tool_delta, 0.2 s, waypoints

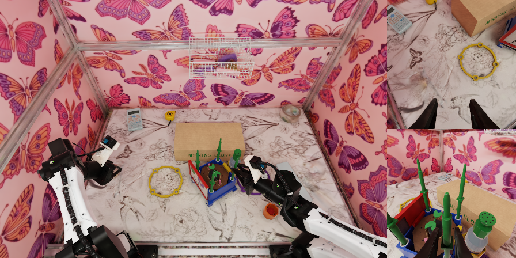R 149 692 382, -71 16 68, 69 -1 72, 21. L -293 666 376, 35 77 54, 84 0 -54, 41. Camera 880, -1 77 64, 100 1 0

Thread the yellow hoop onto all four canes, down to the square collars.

R493499487500501500502 L501497588500511516501
